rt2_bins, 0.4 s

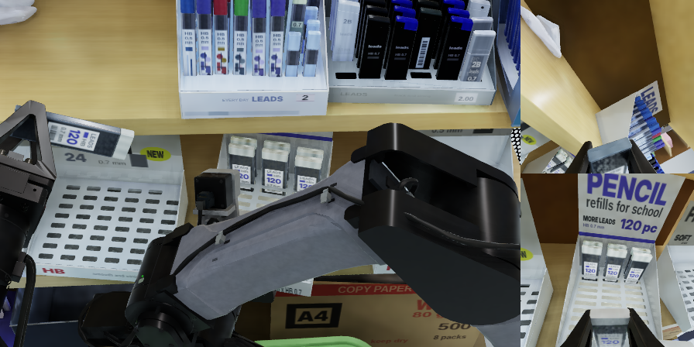R 223 17 110, 95 -24 -22, -20 -97 16, 32. L 179 198 303, 97 -15 19, -24 -39 89, 32. Camera -251 9 717, 67 -1 -74, -1 -100 1

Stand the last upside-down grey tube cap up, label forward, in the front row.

0 129 125 127 133 127 127 178 128 128 128 128 128 128 179
